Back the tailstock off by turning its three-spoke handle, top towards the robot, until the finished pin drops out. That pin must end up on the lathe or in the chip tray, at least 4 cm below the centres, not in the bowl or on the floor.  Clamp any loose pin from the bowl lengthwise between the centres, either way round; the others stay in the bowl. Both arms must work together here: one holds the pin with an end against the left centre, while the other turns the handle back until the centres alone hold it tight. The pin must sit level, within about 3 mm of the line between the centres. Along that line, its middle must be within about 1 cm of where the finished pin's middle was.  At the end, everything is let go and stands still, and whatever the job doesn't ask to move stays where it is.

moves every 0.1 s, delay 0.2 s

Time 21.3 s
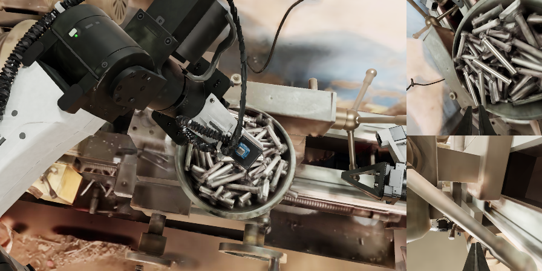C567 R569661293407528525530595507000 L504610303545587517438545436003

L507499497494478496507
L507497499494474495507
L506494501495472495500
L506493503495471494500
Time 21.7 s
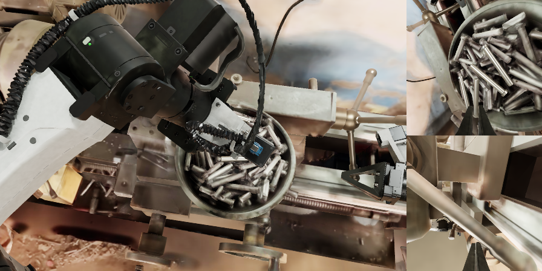C567 R569661293407528525530595507000 L506612300544588516449539423009

L506493503495470494500
L506494503495470494505
L506494503495470495505
L506495503495470495506
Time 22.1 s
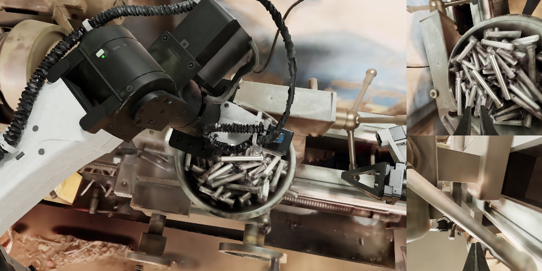C567 R569661293407528525530595507000 L508612298542589519471533410013

L506495504495470495500
L507496504495470495500
L507496505495470495500
L507497505495471496500
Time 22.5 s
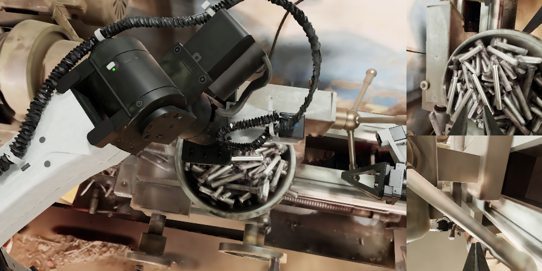C567 R569661293407528525530595507000 L510613295540589522496526404018

L505497504495473496500
L503497504496477497500
L501497504497480498500
L501496504499484499500
